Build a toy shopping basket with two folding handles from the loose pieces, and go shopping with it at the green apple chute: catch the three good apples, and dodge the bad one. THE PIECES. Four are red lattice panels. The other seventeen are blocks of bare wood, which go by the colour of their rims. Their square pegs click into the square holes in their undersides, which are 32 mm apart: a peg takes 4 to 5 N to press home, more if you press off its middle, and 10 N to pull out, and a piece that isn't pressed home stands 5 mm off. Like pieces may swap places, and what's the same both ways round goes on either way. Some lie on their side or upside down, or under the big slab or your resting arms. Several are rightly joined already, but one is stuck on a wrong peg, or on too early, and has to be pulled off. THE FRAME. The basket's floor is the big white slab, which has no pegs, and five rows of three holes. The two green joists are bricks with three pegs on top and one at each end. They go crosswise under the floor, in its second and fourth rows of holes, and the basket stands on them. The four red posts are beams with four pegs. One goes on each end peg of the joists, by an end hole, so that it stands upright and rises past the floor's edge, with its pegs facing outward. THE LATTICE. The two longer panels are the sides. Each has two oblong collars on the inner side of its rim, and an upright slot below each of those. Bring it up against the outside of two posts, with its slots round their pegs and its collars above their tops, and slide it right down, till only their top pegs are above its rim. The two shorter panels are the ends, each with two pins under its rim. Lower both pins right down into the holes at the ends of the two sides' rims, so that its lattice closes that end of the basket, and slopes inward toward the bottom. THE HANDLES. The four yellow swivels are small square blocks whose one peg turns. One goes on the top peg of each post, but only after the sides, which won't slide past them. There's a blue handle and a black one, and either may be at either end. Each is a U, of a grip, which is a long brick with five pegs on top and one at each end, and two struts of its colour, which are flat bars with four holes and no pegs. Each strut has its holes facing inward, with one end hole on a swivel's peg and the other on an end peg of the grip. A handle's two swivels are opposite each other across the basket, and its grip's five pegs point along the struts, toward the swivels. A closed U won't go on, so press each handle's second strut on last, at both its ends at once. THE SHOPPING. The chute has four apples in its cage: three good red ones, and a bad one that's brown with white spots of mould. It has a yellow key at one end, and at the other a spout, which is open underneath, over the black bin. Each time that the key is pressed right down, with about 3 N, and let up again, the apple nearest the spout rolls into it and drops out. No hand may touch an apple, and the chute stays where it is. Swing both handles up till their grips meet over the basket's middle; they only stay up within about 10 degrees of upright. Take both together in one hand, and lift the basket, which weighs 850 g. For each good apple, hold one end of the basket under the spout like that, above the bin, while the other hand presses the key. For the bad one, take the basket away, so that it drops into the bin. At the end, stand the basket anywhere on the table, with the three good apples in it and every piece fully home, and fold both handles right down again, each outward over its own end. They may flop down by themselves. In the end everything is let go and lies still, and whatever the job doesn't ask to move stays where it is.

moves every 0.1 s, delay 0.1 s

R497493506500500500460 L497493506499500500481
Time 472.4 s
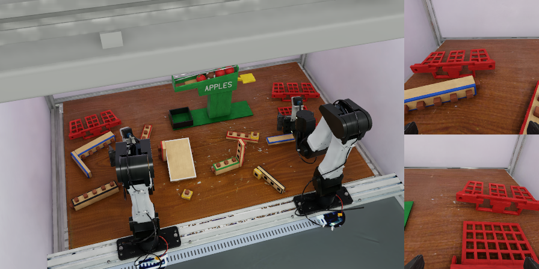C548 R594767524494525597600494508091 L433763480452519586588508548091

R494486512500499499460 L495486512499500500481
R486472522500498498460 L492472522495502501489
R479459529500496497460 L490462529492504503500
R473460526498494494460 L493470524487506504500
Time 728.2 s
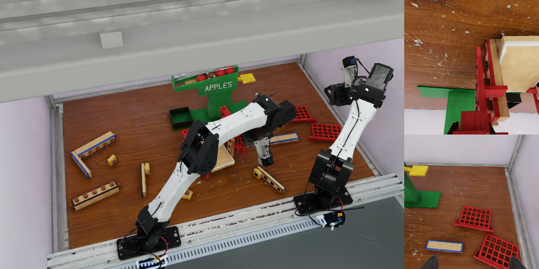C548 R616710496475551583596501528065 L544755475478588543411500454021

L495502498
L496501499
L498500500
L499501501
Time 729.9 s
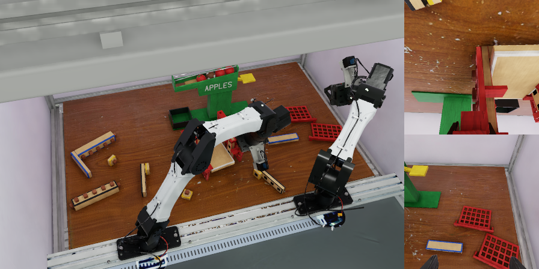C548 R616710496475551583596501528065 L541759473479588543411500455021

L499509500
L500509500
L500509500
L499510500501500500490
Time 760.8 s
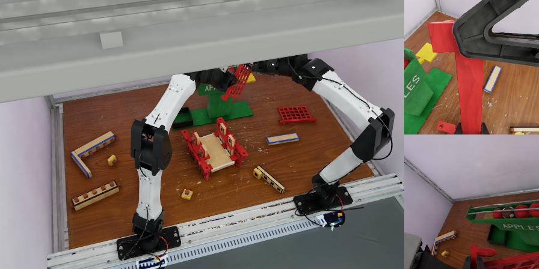C548 R538691508428531562566558549005 L532705499566556550565490425012

hold
hold
hold
L499498500
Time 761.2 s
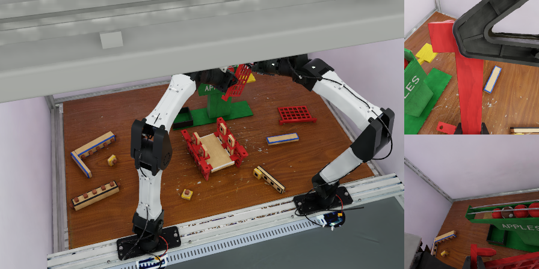C548 R538691508428531562566557549005 L532706500566556550565490425012

L499498500
L499498500
L499498500
L499498500
L499498500
L499498500
L499498500
L499498500
hold
L499498500
L499498500
hold
L500498500
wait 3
R504503504500503499495
R509506508500506498495
R508506508499505498520
R508506507499505498520
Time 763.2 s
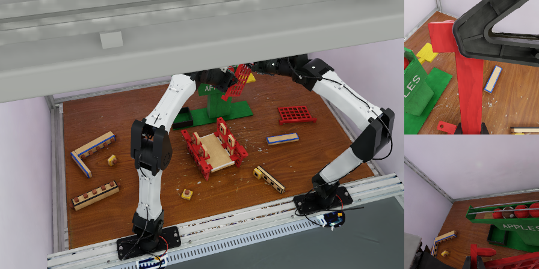C548 R538691508428531562566558549007 L532705500566556550566490425012

R507506506500504498516
R506507505500504497500 L501498498499503498490
R506508505500503497500 L502498498499503498490
R506509505500503496500 L502498498499503498490
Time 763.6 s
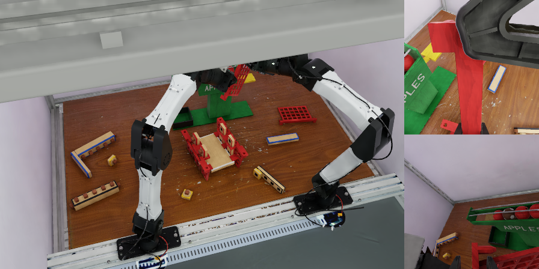C548 R538690508428529563565559548024 L531706500563557552567492427012

R506509505500503496500 L503499498499503498490
R506510504499503496500 L502500498499503498490
R510508501499503496500 L502500498499503498490
R514506498499503496500 L502500498499503498490
R519505493499503496500 L502500498499503498490
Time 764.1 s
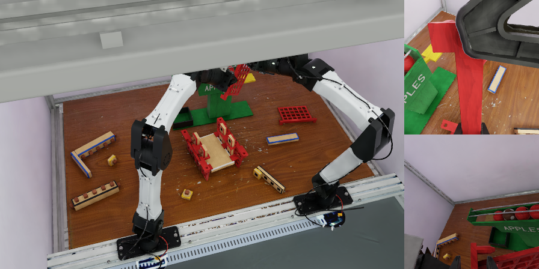C548 R538689508428529563565559548024 L531705500564557552567492427012

R521506490499503495500 L502500498499503498490
R520510492498503494500 L503500498499503499490
R515515494497501493500 L502500498
R511519496496500493500 L502501499
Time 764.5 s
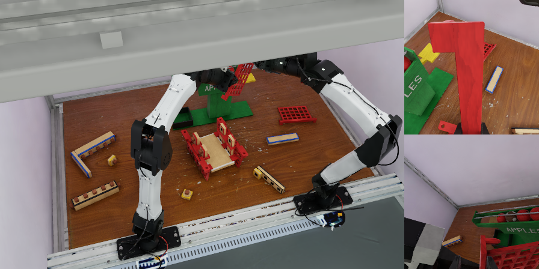C548 R543684504427524564563560550024 L532705500565556551566491425012

R508520497495500493500
R507519495496499493500
R507517494496499494500
R506516494497498494500
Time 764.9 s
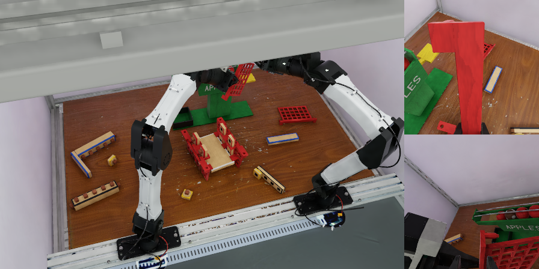C548 R544683502427524563563560550024 L532705499566556550566491425012

R506516495497498494500
R505518497496499494500
R504520500496500493500 L500503501
R504520502496501493500 L500503501
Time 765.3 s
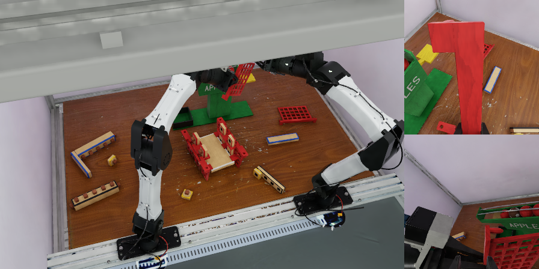C548 R545682500425523562561560551024 L532704499566556550565490425012

R504520503497501493500 L500503501
R504519503497501493500 L500502501
R504519503497501493500 L500502501
R504519503497501493500 L500502501
R504519503497501493500
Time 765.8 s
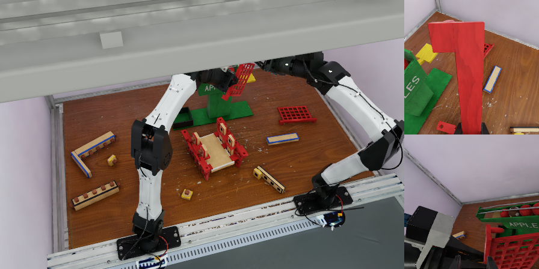C548 R545682499425524561561560551024 L533705499566556550565490425012

R504519503497501493500
R504517503497501494500
R502514503498501495500
R501511502499500496500
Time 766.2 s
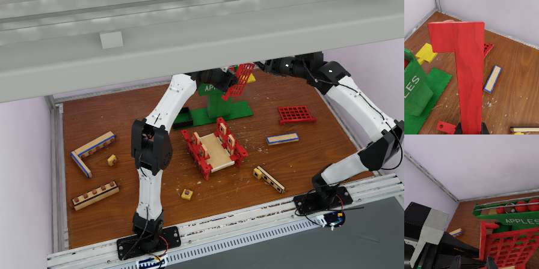C548 R546684500426527561563559550024 L533705499566557550565490425012

R500509502
R499508502
R500507502
R499507502
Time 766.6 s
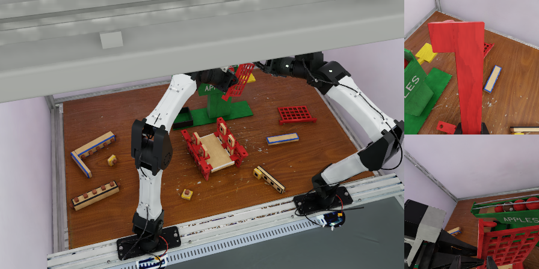C548 R546685500426528561564558550024 L533705499566557550565490425012

R500507502
R500507502
R499507502
R499507502
R499507502
R499507502
R499507502
R499507502
R499506502
R499504502
R500502502
R500502501
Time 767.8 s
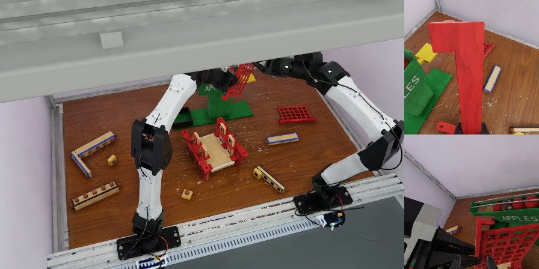C548 R546686500426529561565558550024 L533705499566556550565490425012

R502505500500499497500 L498498493502501501490
R504509499501498494500 L496497486504503503490
R508515499502495489500 L493496472507506506490
R510520498503492485500 L490492459509509508490
R509522497504490483500 L488489450511511509490
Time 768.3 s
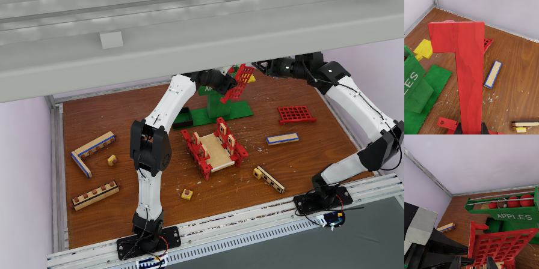C548 R548689500427533560567553552024 L531707496565558548563494422012

R507523496504488483500 L490491447512512510490
R505521496503488484500 L493500450509512511490
R505520497503488485500 L494511453506512512490
R504519496503487485500 L493519455504511513490
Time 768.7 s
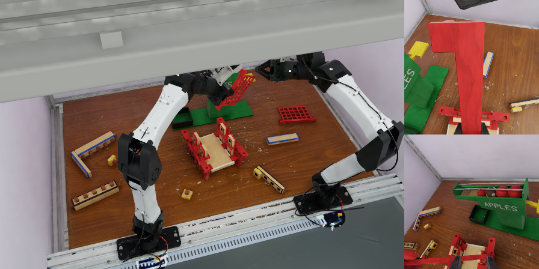C548 R551696500429544555570540559024 L528704482567558546553507415012

R504516496504486487500 L492524455502510513490
R504514495504485487500 L493525455500510513490
R505513496504485488500 L493525456499510513490
R504512495504485489500 L494528458498510513490
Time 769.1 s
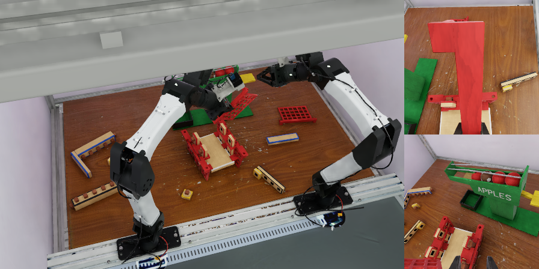C548 R553703501430553548568528568024 L527710469565565539541513410012

R504512495504483489500 L493533459495509514490
R504512494504482490500 L493535459494509514490
R504511494504482491500 L492534462493508514490
R504513493503481491500 L492536462491507515490
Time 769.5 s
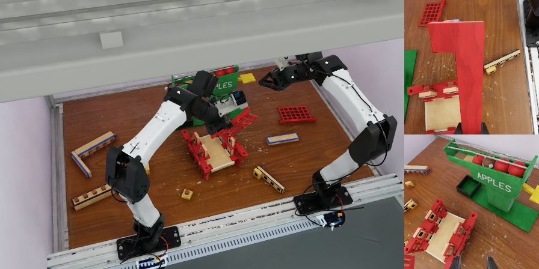C548 R555709501431561540561519577024 L527718458561574529529513405012

R505513492503479492500 L491537462490506516490
R503510493503481494500 L491532468491504514490
R504511491503478495500 L490534469489503516490
R504512489503475496500 L490537470487502518490
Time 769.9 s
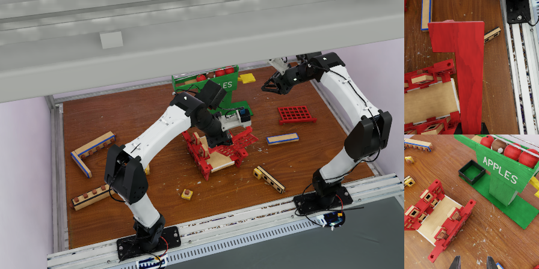C548 R557714501432566530549511586024 L527727448553583518521508402012

R505514489503472498500 L491542471485500521490
R505514488502470499500 L490546474483498524490
R503512486503469503500 L490544481484494525490
R502509485503469507500 L490539487486492525490
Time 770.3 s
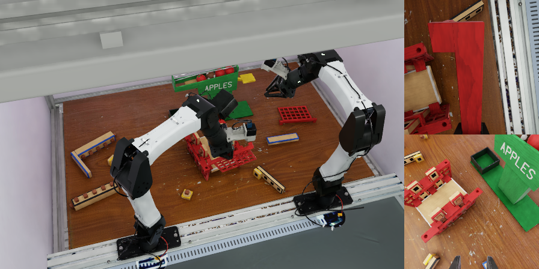C548 R560721501430570515528507596024 L528737442538592505517499401012

R501506483504470511500 L492533499490488524490
R499505482503471514500 L494528508493486524490
R496503481502475516500 L494524515496485521490
R493502480500480516500 L494520517498486518490
